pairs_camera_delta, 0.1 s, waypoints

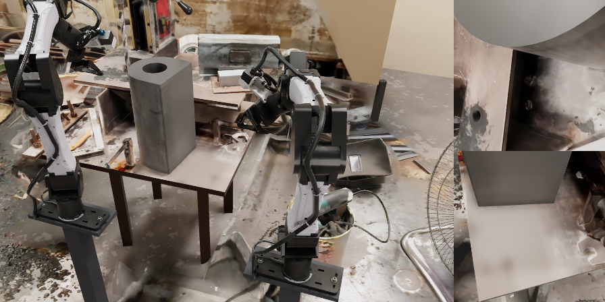R 61 -93 1188, -63 22 75, 56 -54 63, 82. L -359 -262 1273, 53 39 75, -14 92 -38, 81. Camera 845, 0 -82 -57

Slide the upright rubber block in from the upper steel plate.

done
